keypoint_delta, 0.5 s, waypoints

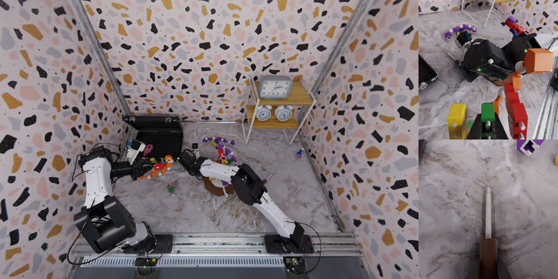R -57 865 545, 2 71 70, 100 -3 1, 15. L -228 639 383, 79 44 42, 59 -38 -71, 11. Camera 879, 2 77 64, 100 -2 0

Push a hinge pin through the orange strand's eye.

R500460500507495504477497504 L500500501493505508506496492
